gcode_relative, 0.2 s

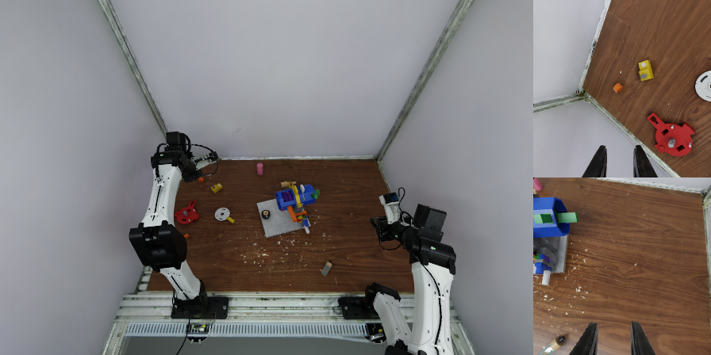R 229 -322 239, 73 13 -67, 17 -99 -1, 29. L 449 349 267, 57 0 -82, -75 -40 -53, 24. Camera -130 49 910, 64 2 -77, 0 -100 -2

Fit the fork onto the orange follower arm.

T1 G91 G1 X0.0 Y0.0 Z0.0 A0.0 B0.0 C0.0 S28.5
T2 G91 G1 X-13.7 Y15.2 Z-13.8 A0.4 B2.8 C1.3 S24.2
